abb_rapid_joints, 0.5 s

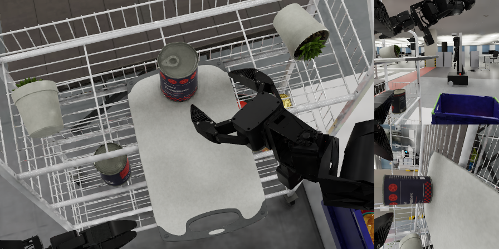R joints -43 -50 84 -105 112 -2 31, 535 -74 124, 78 41 -47, -45 89 3, 91. L joints -34 41 -79 -54 -81 -39 64, 336 98 43, 7 -99 -9, -1 9 -100, 91. Camera 153 70 1093, 31 -9 -95, -28 -96 0
T_ROB_R: MoveAbsJ [-43.5,-50.0,83.6,-105.0,111.6,-2.4,31.5], vmax, fine, tool0;
T_ROB_R: g_MoveTo 91.4;
T_ROB_L: MoveAbsJ [-34.3,41.5,-79.5,-53.8,-81.3,-39.4,63.7], vmax, fine, tool0;
T_ROB_L: g_MoveTo 91.4;

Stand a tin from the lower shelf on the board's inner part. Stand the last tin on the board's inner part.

T_ROB_R: MoveAbsJ [-38.7,-61.4,83.9,-115.4,110.8,-0.5,35.3], vmax, fine, tool0;
T_ROB_L: MoveAbsJ [-32.4,53.3,-76.1,-69.1,-78.8,-33.1,47.6], vmax, fine, tool0;
